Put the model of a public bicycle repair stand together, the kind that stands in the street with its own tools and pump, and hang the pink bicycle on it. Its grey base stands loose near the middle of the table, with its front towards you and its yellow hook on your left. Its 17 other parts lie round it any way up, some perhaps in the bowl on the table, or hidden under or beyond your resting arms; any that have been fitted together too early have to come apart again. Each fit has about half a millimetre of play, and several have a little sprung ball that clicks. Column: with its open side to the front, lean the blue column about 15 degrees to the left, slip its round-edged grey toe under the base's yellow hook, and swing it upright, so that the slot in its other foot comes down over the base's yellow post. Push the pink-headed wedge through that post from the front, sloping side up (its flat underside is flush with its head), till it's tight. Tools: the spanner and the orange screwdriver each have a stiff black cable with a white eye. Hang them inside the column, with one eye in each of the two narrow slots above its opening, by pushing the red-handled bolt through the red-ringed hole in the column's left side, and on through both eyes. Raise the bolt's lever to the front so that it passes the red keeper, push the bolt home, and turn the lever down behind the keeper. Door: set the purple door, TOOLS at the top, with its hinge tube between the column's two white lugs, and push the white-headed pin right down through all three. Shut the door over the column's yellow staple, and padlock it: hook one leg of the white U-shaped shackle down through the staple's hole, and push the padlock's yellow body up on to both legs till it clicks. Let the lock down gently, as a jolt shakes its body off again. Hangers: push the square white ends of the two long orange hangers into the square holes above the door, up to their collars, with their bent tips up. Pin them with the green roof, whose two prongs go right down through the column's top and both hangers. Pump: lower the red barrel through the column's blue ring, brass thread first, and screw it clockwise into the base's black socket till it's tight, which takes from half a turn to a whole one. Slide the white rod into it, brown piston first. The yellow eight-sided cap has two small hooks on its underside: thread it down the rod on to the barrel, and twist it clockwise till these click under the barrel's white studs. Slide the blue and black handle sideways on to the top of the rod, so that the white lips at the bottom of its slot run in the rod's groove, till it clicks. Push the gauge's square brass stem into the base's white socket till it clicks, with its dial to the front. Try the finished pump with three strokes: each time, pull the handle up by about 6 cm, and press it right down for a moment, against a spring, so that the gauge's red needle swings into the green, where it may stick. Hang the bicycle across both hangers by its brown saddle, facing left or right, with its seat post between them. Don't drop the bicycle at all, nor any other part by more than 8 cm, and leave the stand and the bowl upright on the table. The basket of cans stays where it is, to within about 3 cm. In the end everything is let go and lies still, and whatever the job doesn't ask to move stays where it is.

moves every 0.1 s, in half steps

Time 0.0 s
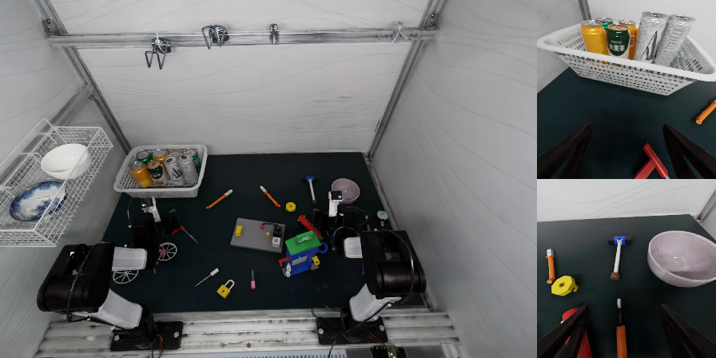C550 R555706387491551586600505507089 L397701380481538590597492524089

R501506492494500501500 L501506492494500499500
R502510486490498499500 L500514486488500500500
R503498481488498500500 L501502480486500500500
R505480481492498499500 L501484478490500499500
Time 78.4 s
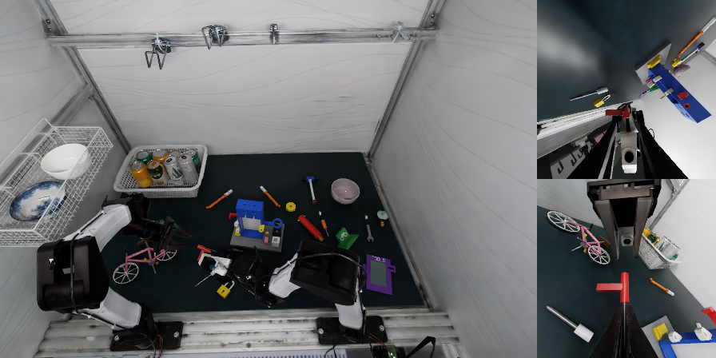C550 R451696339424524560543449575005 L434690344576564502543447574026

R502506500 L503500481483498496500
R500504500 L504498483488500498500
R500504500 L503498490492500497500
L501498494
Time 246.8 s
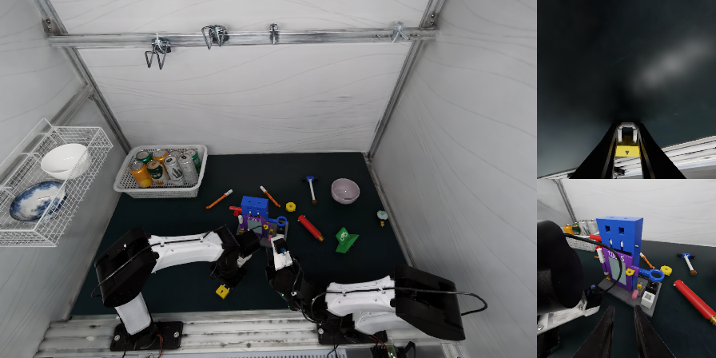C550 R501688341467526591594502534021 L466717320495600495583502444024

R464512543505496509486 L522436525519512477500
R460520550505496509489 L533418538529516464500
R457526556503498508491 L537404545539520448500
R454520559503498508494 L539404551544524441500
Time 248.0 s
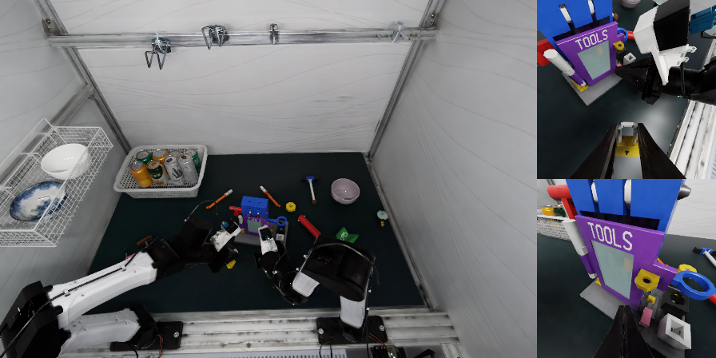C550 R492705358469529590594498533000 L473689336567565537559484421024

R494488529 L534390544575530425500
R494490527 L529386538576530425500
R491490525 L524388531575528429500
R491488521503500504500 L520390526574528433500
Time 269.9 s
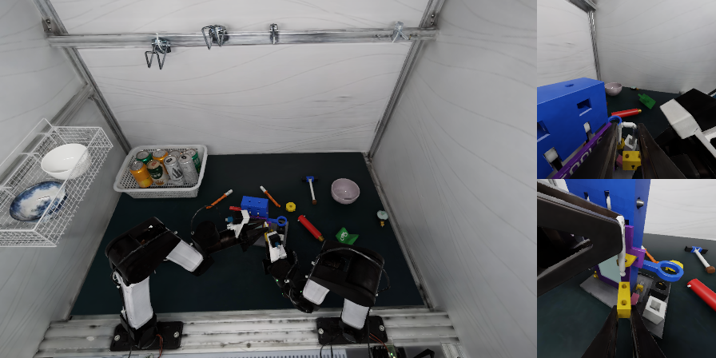C550 R499704352468527591594499533014 L497681355593491535535498406024

L502508502
L502508502
L502508502
L502508502
L502508502
L500508502
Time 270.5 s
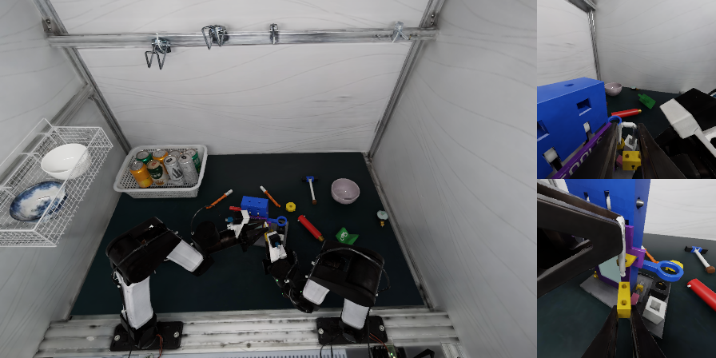C550 R499704352468527591594499533014 L497681355593491535535498406024

L500508502
L500504500
L500494500
L500488500
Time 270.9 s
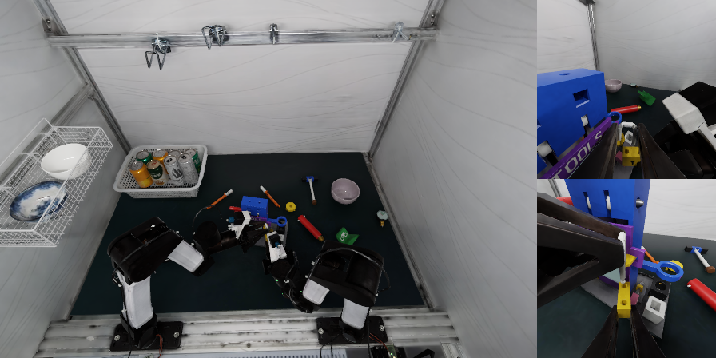C550 R499704352468527591594499533014 L497684355593494536535497407024

L500488500
L500488500
L500490500
L500490500
L500490500
L500490500
L500490500
L500490500
L500488500506500497500
L500484498509500495500
L500494500509500495500
L500504500508500497500
L500516500
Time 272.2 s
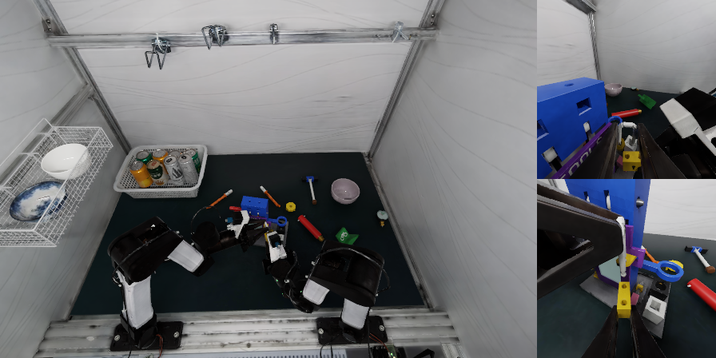C550 R499704352468527591594499533014 L497681355593490535535499406024

L500528502
L500528502
L500524502
L500518502
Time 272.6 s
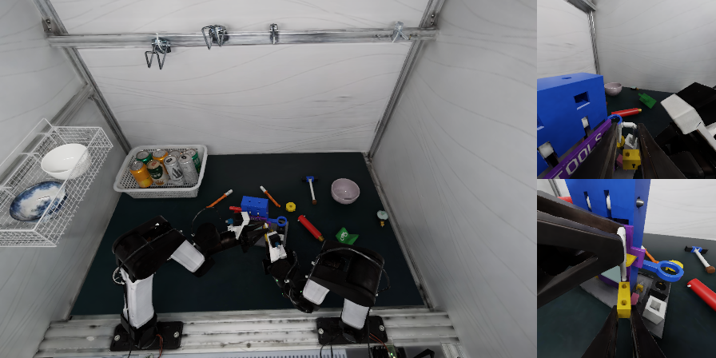C550 R499704352468527591594499533014 L497683355593490535535499406024

L500516502
L500516502
L500518502
L500516502
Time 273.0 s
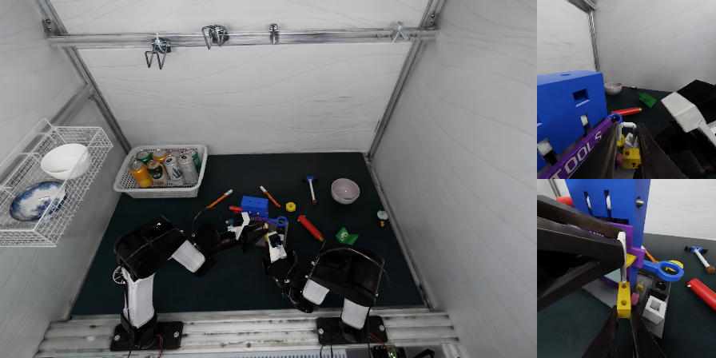C550 R499704352468527591594499533014 L497684355593491535535499406024

L500510500
hold
hold
hold
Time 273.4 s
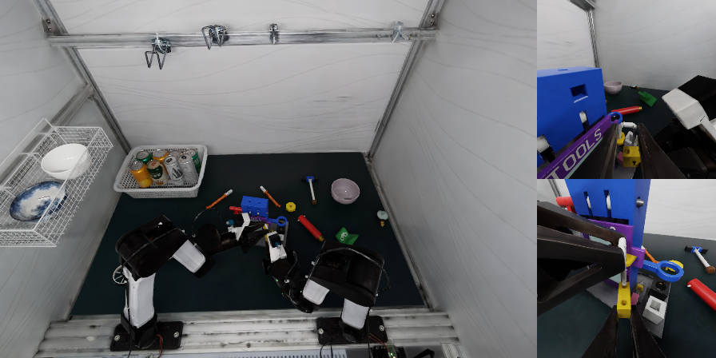C550 R499704352468527591594499533014 L497685355593491535535500406024

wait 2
R498498502502500498500
R497496505
R495492511
R496492517504500497500
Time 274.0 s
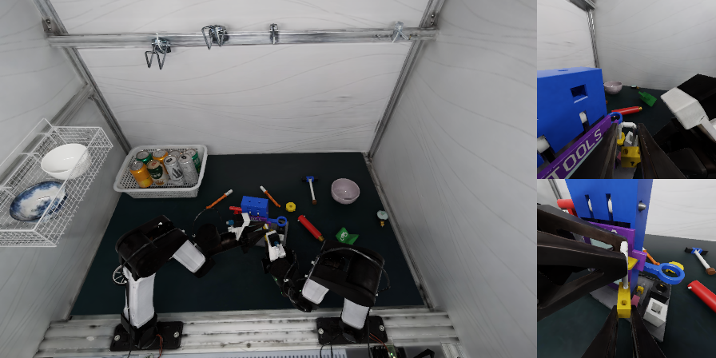C550 R498703353469526591594499533014 L497685355593491535535500406024

R498492516
R498494512504500497500
R497496505
R496498503
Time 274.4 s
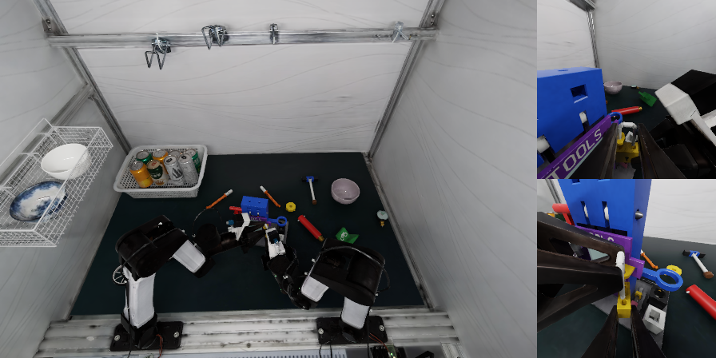C550 R498702355470526592595497532014 L497685355593491535535500406024

hold
hold
hold
R500502500499500496500
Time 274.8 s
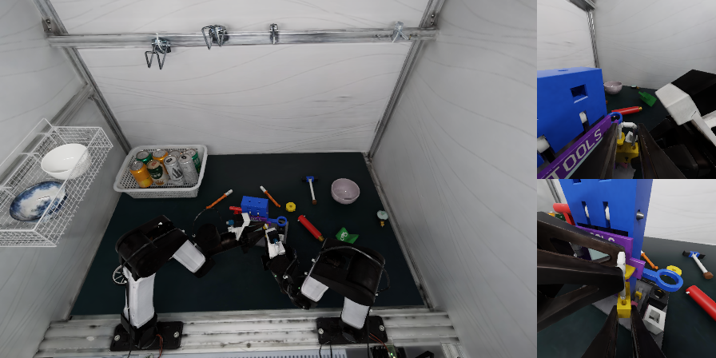C550 R498702355470525592595497532014 L497685355593491535535500406024

R498496500500500498500
R498490500
R500490500
R500490500
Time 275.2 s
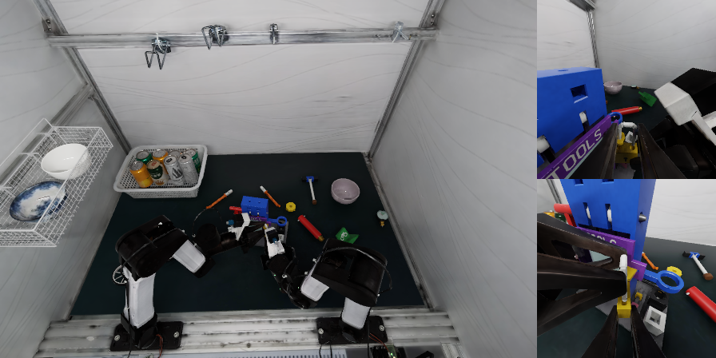C550 R498701355470526592595496532014 L497685355593491535535500406024

R500494500
R502496498
R502496498
R502496498
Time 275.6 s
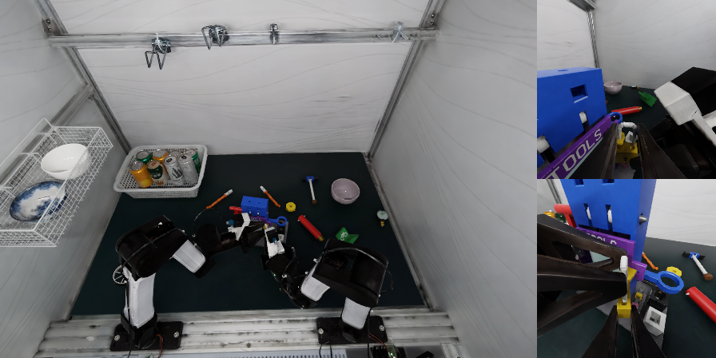C550 R498701355470526592595496532014 L497685355593491535535500406024

R502494500
R502496500
hold
hold
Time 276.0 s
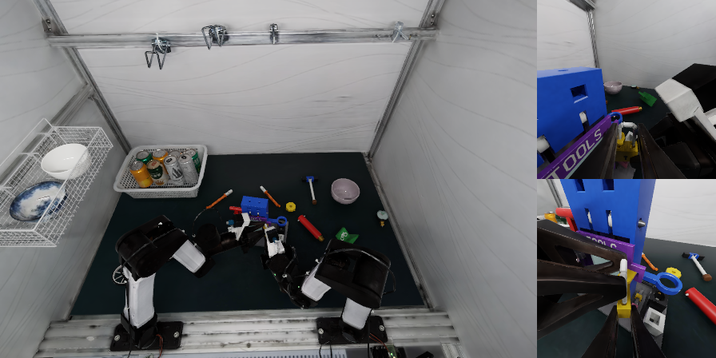C550 R498700355470526592595496532014 L497685355593491535535500406024

hold
R500500500500500502500
hold
R500500500
R502502498
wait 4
R502504500
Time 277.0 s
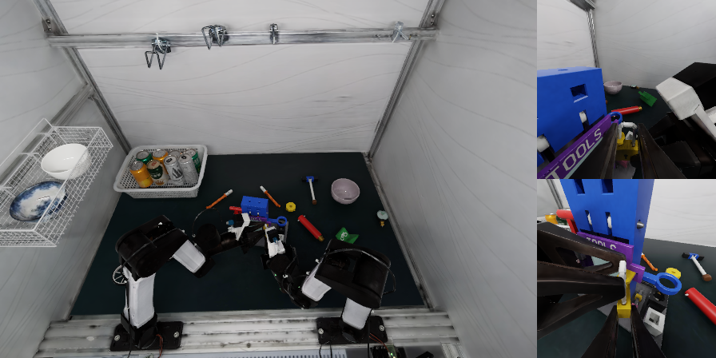C550 R498700355469525592595497532014 L497685355593491535535500406024

R500504500
R500504500
hold
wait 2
R500504500
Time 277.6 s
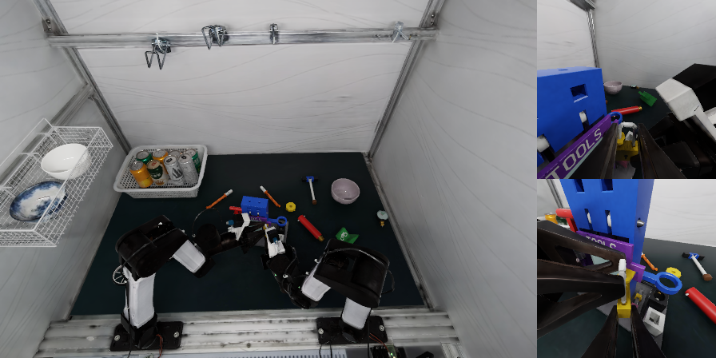C550 R498700355469525592595497532014 L497685355593491535535500406024

R502504498497500496500
R500498498500500498500
R497492496
R497488496500498502500
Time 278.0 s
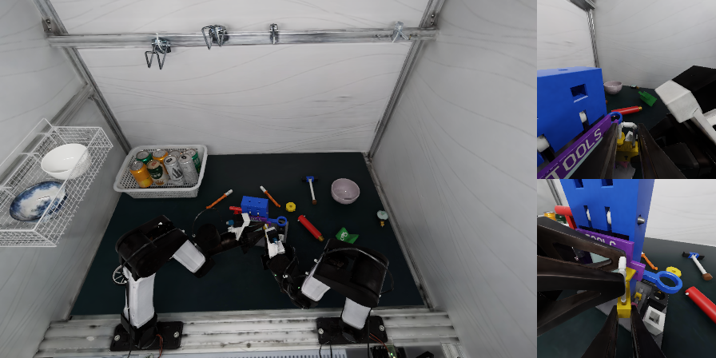C550 R498701355470526592595496532014 L497685355593491535535500406024

R498484498
R498484498
R497490496
R497494496
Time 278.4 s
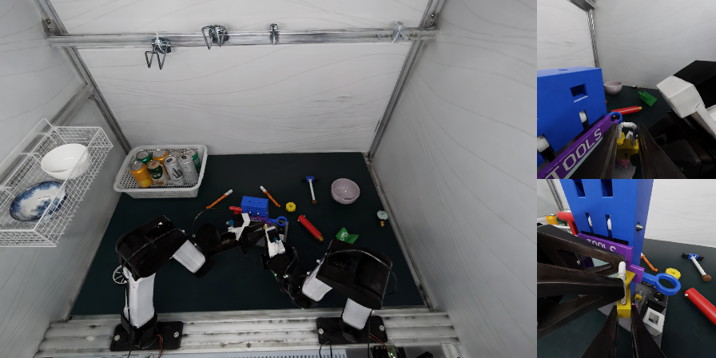C550 R498700355469525592595497532014 L497685355593491535535500406024

R498494498
R498494498
R498494498
R498494500
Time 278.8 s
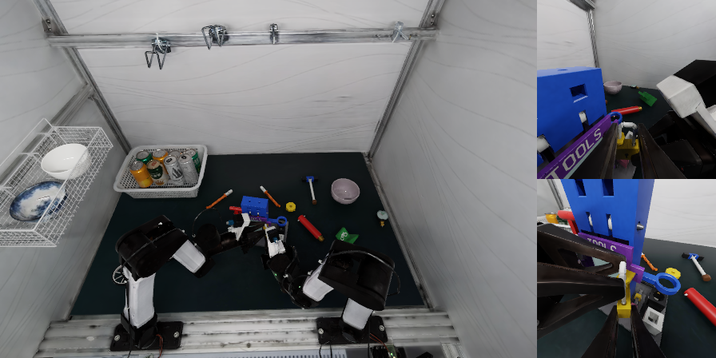C550 R498700355469526592594496533014 L497685355593491535535500406024

R498494500
R498494500
R498496502
R498496502
R498496502
R498496502
R498496502
R498496502
R498496500
R498496500
R498496502
R498496502
R498496500
R498496500
hold
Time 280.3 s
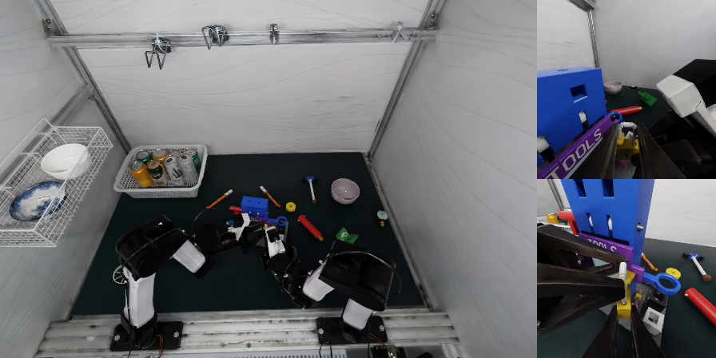C550 R498699355469526592594497533014 L497685355593491535535500406024

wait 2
R502504498
R502506498
R502508498497500496500 L498500502498498500500
R502508498497500494500 L497500505
R504502499 L497502505
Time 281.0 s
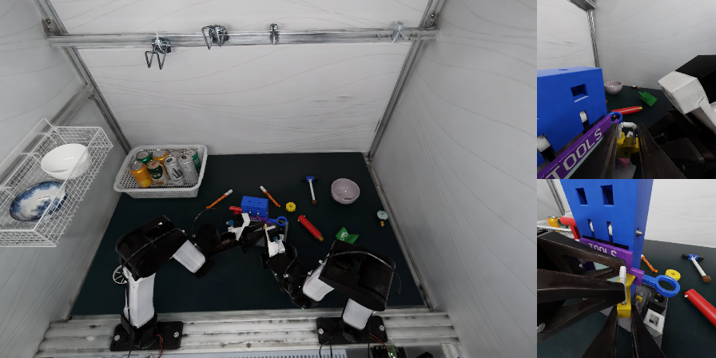C550 R498698355469524592595498532014 L497685355593491535536500407024

R504496501497500496500 L499504504498500502500
R503486504500502502500 L500512498495500505500
R501476506503502508500 L503524495493502507500
R497464508506502513500 L501532496489502510500
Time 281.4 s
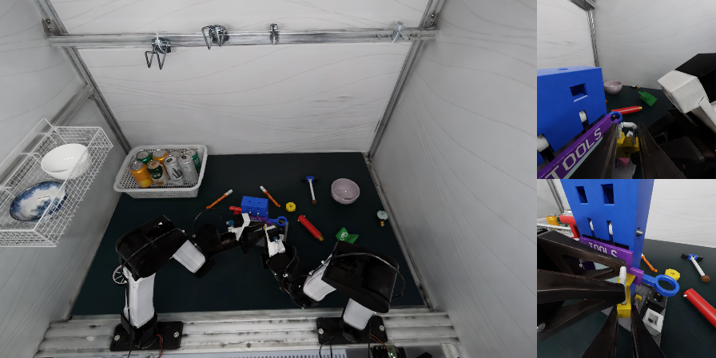C550 R498698355469526592595497532014 L497685355593491535535500406024

R493450511510504517500 L499540496487500512500
R493450511510504517500 L499540496487500512500
R493452511510504517500 L498538498487500512500
R495456511508502515500 L499536496487500510500
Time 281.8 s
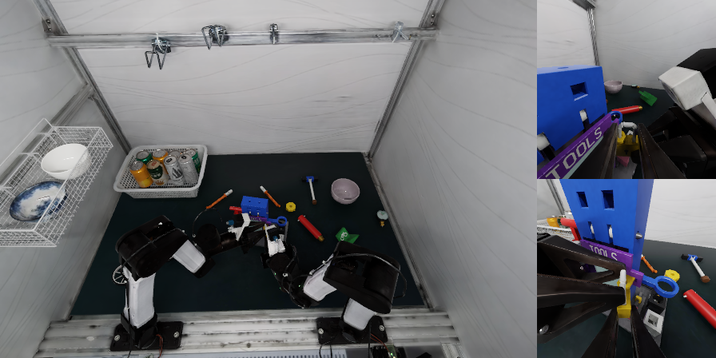C550 R498698355469525592595497532014 L497685355593491536536499407024

R495456511508502515500 L499536496487502510500
R495456511508502515500 L499538496487502510500
R493458509508502515500 L499538496487500512500
R493460507508502515500 L499540496487500512500
